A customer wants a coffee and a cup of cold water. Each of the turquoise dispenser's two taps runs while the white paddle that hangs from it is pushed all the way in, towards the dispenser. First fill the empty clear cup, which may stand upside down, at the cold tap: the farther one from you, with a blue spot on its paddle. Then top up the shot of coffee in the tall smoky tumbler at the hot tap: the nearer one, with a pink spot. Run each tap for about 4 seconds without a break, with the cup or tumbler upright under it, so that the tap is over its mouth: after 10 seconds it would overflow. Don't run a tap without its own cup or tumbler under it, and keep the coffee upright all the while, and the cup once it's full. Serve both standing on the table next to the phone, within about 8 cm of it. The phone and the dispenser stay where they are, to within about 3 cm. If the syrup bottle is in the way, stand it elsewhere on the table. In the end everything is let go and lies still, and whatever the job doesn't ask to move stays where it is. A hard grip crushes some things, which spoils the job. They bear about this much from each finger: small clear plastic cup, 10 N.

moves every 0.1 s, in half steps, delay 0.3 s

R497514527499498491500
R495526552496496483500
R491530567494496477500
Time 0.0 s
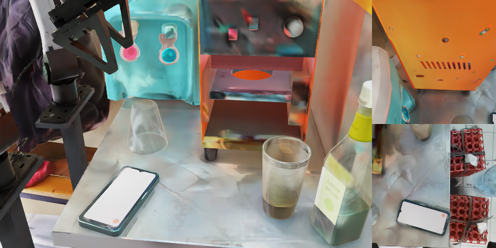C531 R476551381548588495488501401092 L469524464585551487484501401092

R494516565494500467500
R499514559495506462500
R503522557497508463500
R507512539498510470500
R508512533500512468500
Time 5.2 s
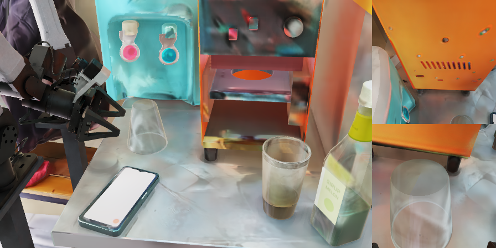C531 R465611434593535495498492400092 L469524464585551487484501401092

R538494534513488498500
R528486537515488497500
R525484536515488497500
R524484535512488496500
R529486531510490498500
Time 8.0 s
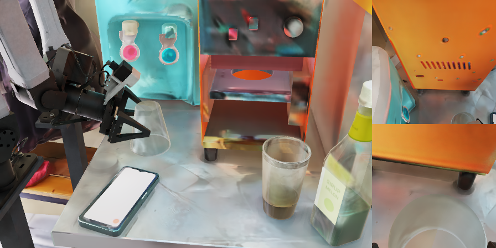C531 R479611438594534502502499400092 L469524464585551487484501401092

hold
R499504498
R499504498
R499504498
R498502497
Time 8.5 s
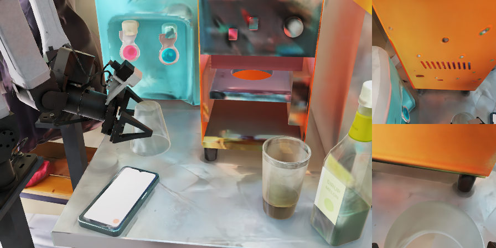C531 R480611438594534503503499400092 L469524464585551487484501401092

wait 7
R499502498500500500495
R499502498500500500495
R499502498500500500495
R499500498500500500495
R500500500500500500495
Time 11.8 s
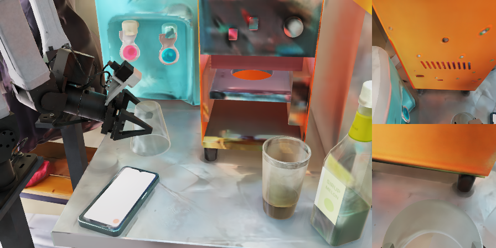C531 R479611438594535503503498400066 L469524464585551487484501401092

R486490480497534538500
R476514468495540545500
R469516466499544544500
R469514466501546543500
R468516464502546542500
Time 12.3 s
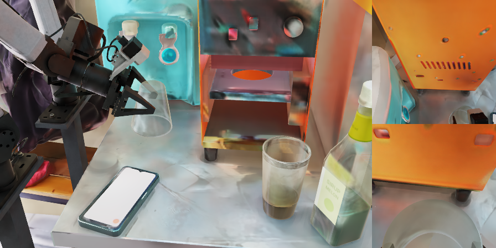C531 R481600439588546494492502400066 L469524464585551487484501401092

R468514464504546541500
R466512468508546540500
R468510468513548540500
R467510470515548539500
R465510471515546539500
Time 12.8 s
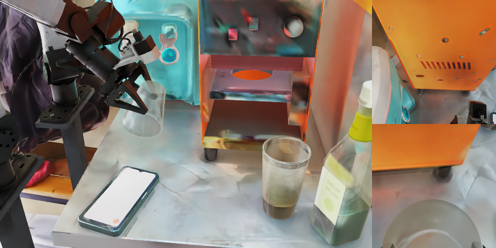C531 R479600438570567476468501405066 L469524464585551487484501401092

R465510473517546539500
R467508477519544538500
R466506480521544537500
R466506482522544536500
R464506486524544535500
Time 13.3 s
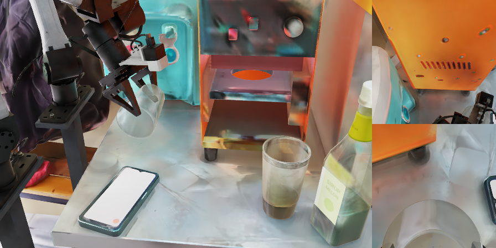C531 R478600435547583470444502418066 L469524464585551487484501401092

R465506488524544535500
R463506489527542535500
R464506493528542534500
R462506495529542531500
R463506499530542530500
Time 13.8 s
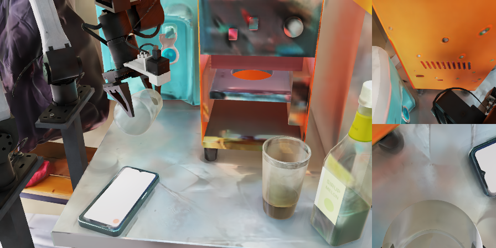C531 R476600434525594477424503435066 L469524464585551487484501401092

R465508502534542528500
R466506504535544527500
R466508507537542525500
R464510508538542523500
R461514510539542521500
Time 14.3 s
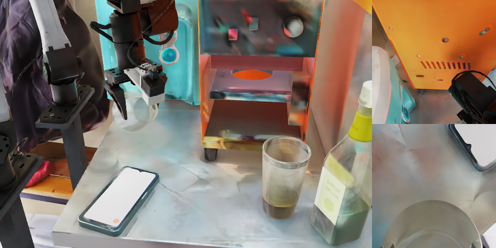C531 R474602433508599493410504456066 L469524464585551487484501401092

R466512514541542518500
R474508518546540510500
R480510521548540506500
R484520523548532506500
R490524524547522504500
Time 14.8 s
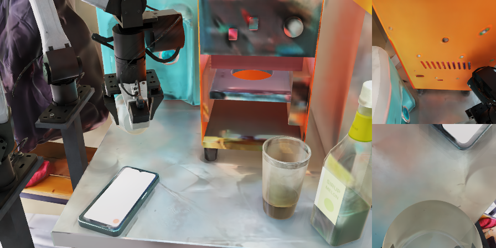C531 R470605432497599514402500480066 L469524464585551487484501401092

R495522525538514503500
R497516524529508499500
R499512523520504498500
R497514517514502500500
R494516512511502502500
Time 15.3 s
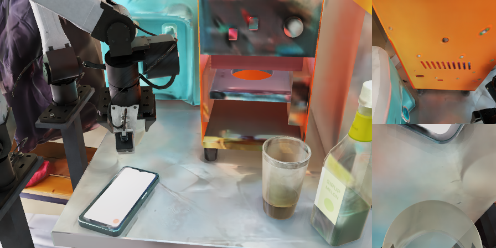C531 R468611433497593536400499494066 L469524464585551487484501401092

R491518508509502503500
R488522508509502506500
R488524508509500506500
R488518508508500504500
R488512508506500505500
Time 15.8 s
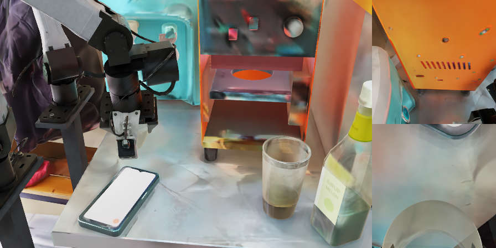C531 R469614434500592540400502495066 L469524464585551487484501401092

R487506506506500505500
R487504506506500505500
R487504506505500507500
R486506507505500507500
R486506505505500507500
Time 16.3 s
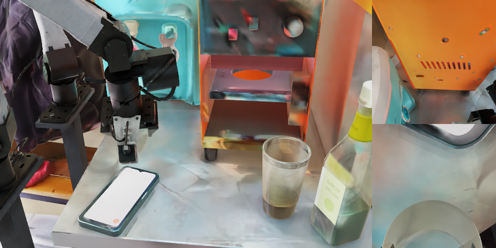C531 R469615434501591541400503495066 L469524464585551487484501401092

R488504504
R494502502
hold
hold
hold
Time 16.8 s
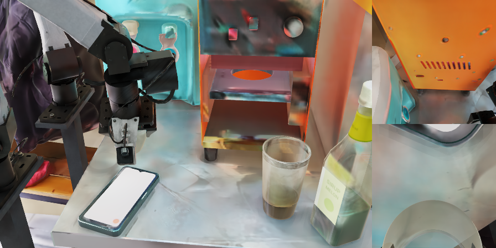C531 R468616435498590543400501495066 L469524464585551487484501401092

R497500499498500501526
R497500499498500501526
R497500499498500501515
hold
hold
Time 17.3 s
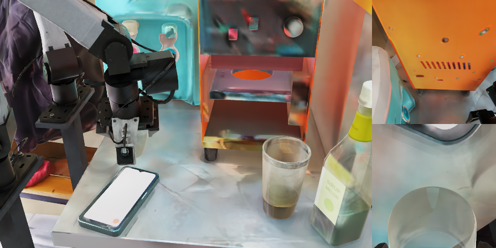C531 R468616435498590544400500495091 L469524464585551487484501401092

hold
R498474494488500501500
R498448490477500499500
R503424483466500497500
R508404480461500493500
R501412470455504495500
R492426460447506498500
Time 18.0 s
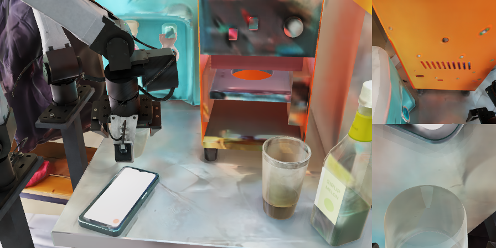C531 R468612434496593537400498494091 L469524464585551487484501401092

R485440454444506500500
R487444450443506498500
R492460457457462494500
R495476465470418492500
R496488473481378494500
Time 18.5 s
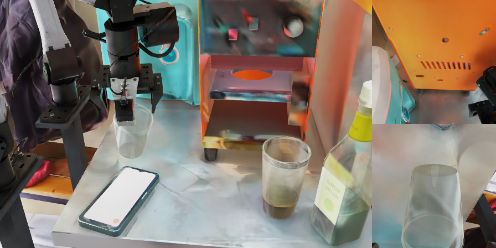C531 R468599432499599513400500492091 L469524464585551487484501401092

R502490482487356492500
R504490488492344491500
R506490491494338492500
R507490493494334492500
R507490493494332492500
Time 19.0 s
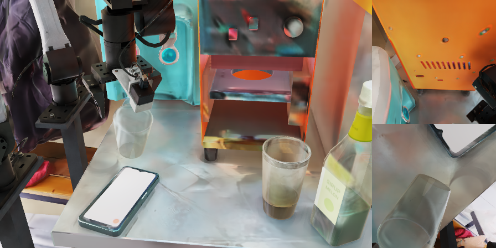C531 R467597428498600503423501436091 L469524464585551487484501401092

R507490493494332492500
R508490494495332493500
R508490494495332493500
R509490496497330492500
R510490498497330492500
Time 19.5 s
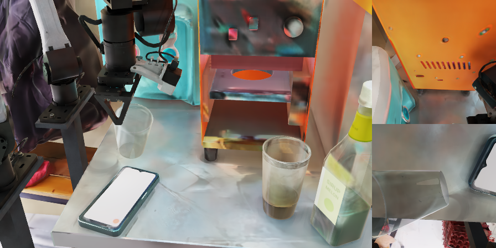C531 R467597427498600503509503400091 L469524464585551487484501401092

R510490498497330492500
R509490499497332492500
R509490499500332493500
R509496520494376495500
R509500535487420495500
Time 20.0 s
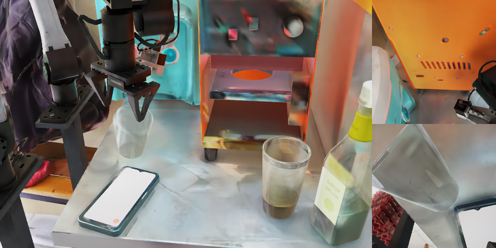C531 R468597427497600502588504452091 L469524464585551487484501401092

R511504544484458494500
R515500536485480493500
R518496526489492491500
R519494521490498490500
R518494519492502491500
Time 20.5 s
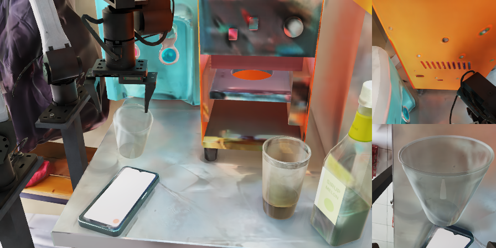C531 R467600433495600496600505504091 L469524464585551487484501401092

R518494519492504491500
R516494520492504491500
R514494520492504491500
R513494518492502491500
R514492513493504493500
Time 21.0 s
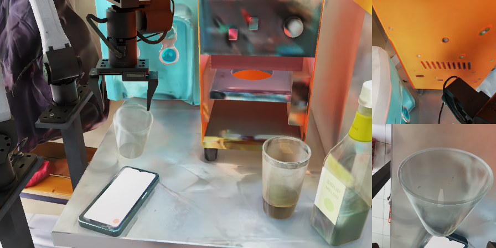C531 R468601437496600491600504506091 L469524464585551487484501401092

R513490505495504493500
R513488501497504492500
R510488500497502492500
R510488500497502492500
R510488500497502495500
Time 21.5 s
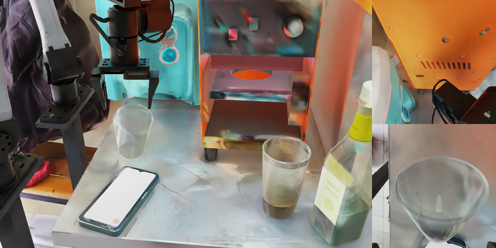C531 R468601439497599489600504506091 L469524464585551487484501401092

R508488502
R507492503
hold
hold
hold
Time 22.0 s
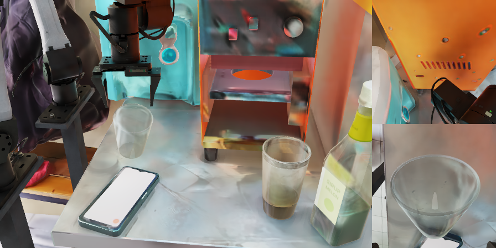C531 R470600440500599489600501505091 L469524464585551487484501401092

hold
hold
hold
hold
R502526499
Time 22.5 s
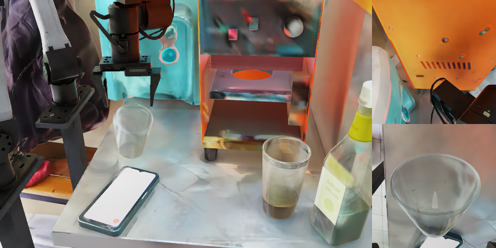C531 R469600439499599487600502504091 L469524464585551487484501401092

R503550498502498499500
R503552498
R504558499
R511554505504498495500
R511554505504498495500
R509550503
R511536505504498495500
R509532503504498495500
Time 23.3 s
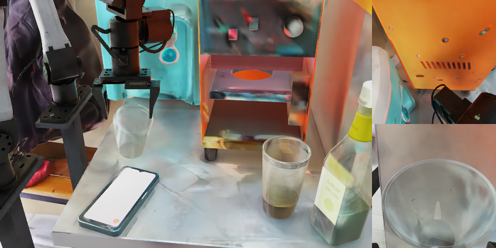C531 R468609439498599486600503504091 L469524464585551487484501401092

R508530502
R506532498
R504534499
R504532499
R503530498
